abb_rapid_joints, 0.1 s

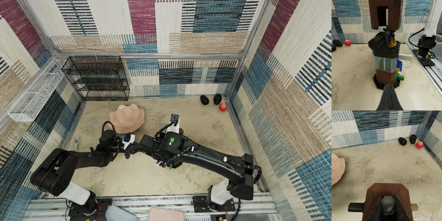R joints 69 84 90 -85 60 78, 235 -116 299, 83 -24 -50, -27 -96 0, 20. L joints -22 90 27 51 68 12, 238 41 155, -1 -100 -7, -100 1 -1, 0. Camera -132 -73 893, 64 -1 -77, -3 -100 -1
T_ROB_R: MoveAbsJ [69.0,84.3,89.9,-85.2,60.1,78.4], vmax, fine, tool0;
T_ROB_R: g_MoveTo 19.6;
T_ROB_L: MoveAbsJ [-22.5,89.9,26.9,51.3,68.3,12.4], vmax, fine, tool0;
T_ROB_L: g_MoveTo 0.0;

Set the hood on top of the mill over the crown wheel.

T_ROB_R: MoveAbsJ [69.1,84.2,88.9,-84.8,59.9,79.1], vmax, fine, tool0;
T_ROB_R: g_MoveTo 7.9;
